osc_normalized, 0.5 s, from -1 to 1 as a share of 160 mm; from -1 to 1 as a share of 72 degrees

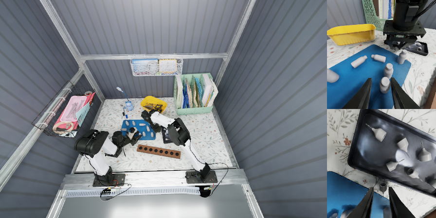R 357 -20 22, 13 -21 -97, -87 -50 -1, 30. L 311 134 40, 61 -72 -33, -76 -64 -1, 41. Camera -130 -60 892, 63 -1 -77, -3 -100 -1

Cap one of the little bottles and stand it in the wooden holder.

[0.000, 0.001, 0.008, 0.000, 0.000, 0.000, 0.33, 0.003, 0.008, -0.002, -0.001, 0.005, 0.003, 0.11]
